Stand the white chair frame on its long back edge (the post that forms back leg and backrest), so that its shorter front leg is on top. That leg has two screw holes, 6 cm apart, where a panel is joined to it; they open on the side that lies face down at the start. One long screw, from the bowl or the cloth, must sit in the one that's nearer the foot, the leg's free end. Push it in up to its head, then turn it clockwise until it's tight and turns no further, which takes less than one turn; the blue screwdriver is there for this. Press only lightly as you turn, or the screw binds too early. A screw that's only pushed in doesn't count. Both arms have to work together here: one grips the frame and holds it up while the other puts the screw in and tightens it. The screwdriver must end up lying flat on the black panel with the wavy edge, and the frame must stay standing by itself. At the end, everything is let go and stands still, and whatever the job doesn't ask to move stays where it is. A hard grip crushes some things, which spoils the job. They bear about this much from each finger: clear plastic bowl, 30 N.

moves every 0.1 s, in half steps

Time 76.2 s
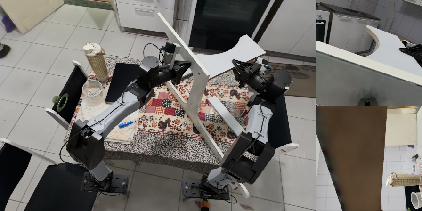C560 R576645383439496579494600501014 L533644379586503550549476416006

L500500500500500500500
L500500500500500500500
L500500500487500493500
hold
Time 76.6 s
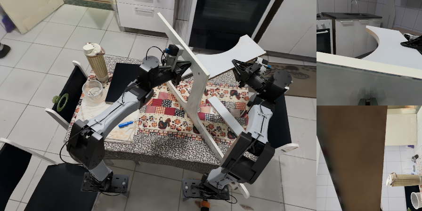C560 R576645383439496579494600501014 L533644379586503550550485415006

hold
hold
hold
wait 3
L500500500533500519500
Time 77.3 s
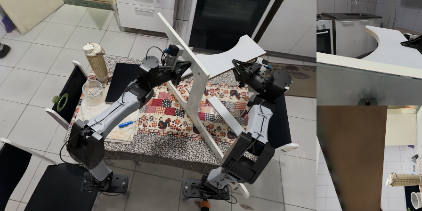C560 R576645383439496579494600501014 L533644379586503550550487415006

L500500500563500537500
L500500500557500533500
L500500500538500523500
L500500500521500512500
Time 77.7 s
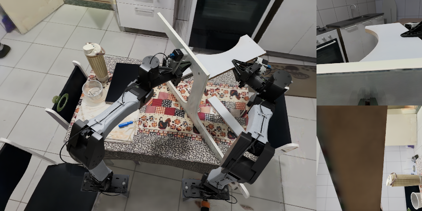C560 R576645383439496579494600501014 L533644379586503550549512414006

L500500500511500507500
L500500500508500505500
hold
hold
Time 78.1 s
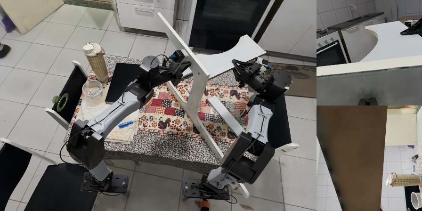C560 R576645383439496579494600501014 L533644379586503550549517415006

L500500500500500500524
L500500500500500500524
L500500498498502498514
hold
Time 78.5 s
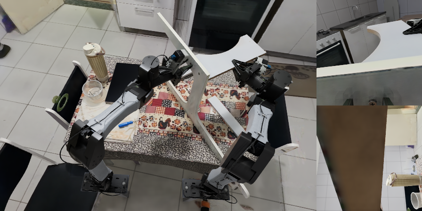C560 R576645383439496579494600501014 L533643379586503551550519415029

hold
L502502496
L493502491
L483502487
L477502484
L479502484
L475492484
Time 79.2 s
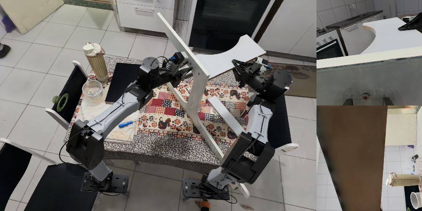C560 R576645383439496579495600501014 L533646378587505549548518414029

L471486484
L467486483
L465488485
L465490487
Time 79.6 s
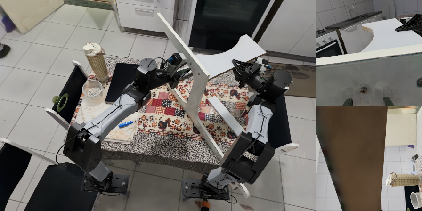C560 R576645383439496579495600501014 L531645376587504549547518414029

L471492490
L476492494
L480492494
L480494496
L480494496
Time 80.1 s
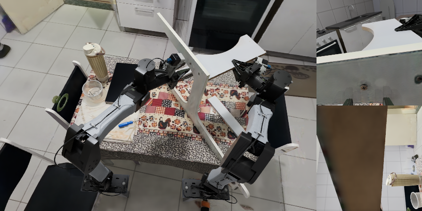C560 R576645383439496579495600501014 L530645375587504549547518414029

L480494496
L484492497
L490494497
L496498500
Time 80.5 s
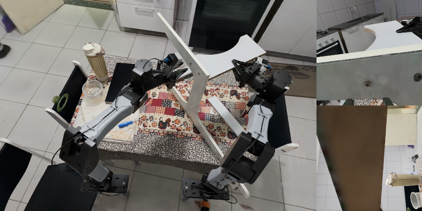C560 R576645383439496579495600501014 L528643375587503550549518414029

hold
L500504502
L500504502
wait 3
L477502486496500506515
L452502472491502509515
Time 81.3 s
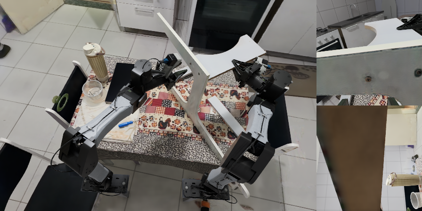C560 R576645383439496579495600501014 L526645374586506550549516414041

L433508462491504511507
L429506458495506510500
L433522458495508512500
L460524471497508510500
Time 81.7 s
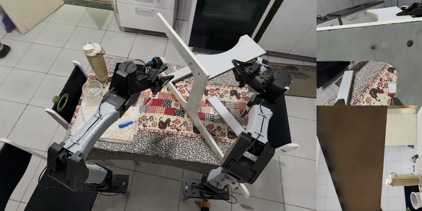C560 R576645383439496579495600501014 L513646369585513551549513414044

L466534475497510510500
L460548477495510510500
L446560475495508512500
L464540477497508508500
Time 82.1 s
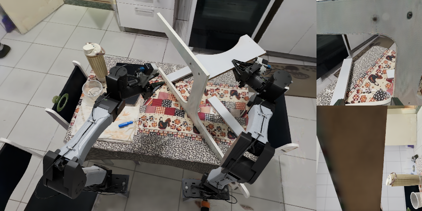C560 R576645383439496579495600501014 L504654366585518549548511413044

L464536475499510508500
L458542474497512510500
L446556473495510512500
L466540477499510508500
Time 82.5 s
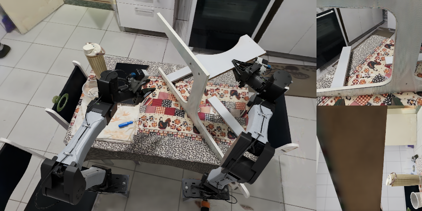C560 R576645383439496579495600501014 L495661364584524548547510412044

L468538475499512508500
L460544475497512508500
L446554473497510510500
L466538477500512506500
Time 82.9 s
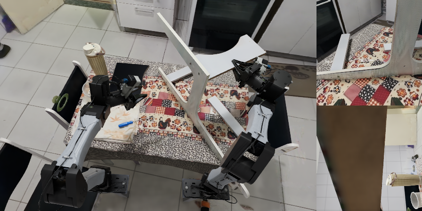C560 R576645383439496579495600501014 L486669361584530546546507412044

L468536475502514506500
L460542475501514508500
L448554474499512510500
L468534479503512506500
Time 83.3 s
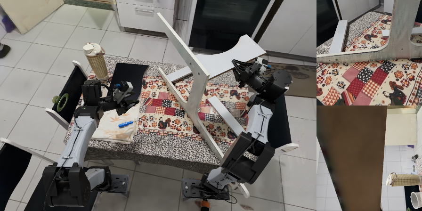C560 R576645383439496579495600501014 L478676358583535544545505411044

L470534479505514506500
L460544479502514506500
L447554480499512508500
L467538487506514504500
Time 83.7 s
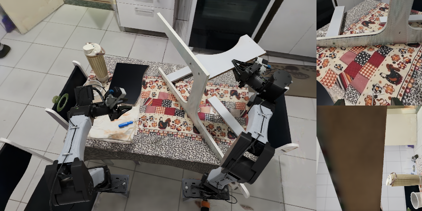C560 R576645383439496579495600501014 L469684354582540541544501410044

L467534489510514505500
L459538487507514507500
L447548488505514508500
L462526499513514507500
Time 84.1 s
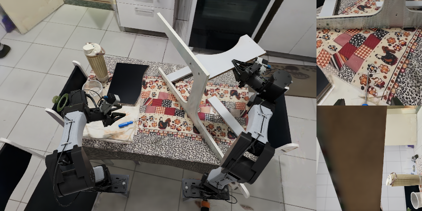C560 R576645383439496579495600501014 L461693350582545536542496409044

L462522503519514508500
L456526498515514507500
L444542495509512509500
L460530503513512509500
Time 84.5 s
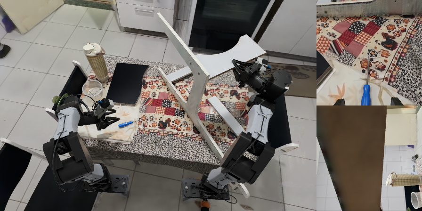C560 R576645383439496579495600501014 L454699348582547533540496408044

L469540506513512513500
L476546504507512513500
L476556502499508510500
L480556500497508510500
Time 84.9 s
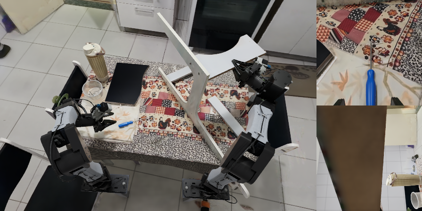C560 R576645383439496579495600501014 L450706348580551531536500407044

L488542499498506506500
L494538496496506504500
L498536496496504502500
L500536498
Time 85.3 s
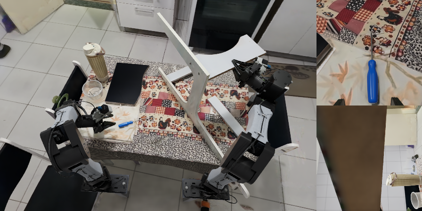C560 R576645383439496579494600501014 L448711348578554530535501406044

L502534496494504502500
L502530496494504500500
L504528496494504500500
L504528496494504500500
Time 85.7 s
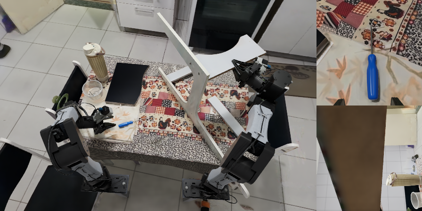C560 R576645383439496579494600501014 L448714348578556529535501406044

L506528497494504500500
L506522497494504500500
L508516497494502498500
L506512497494502496500
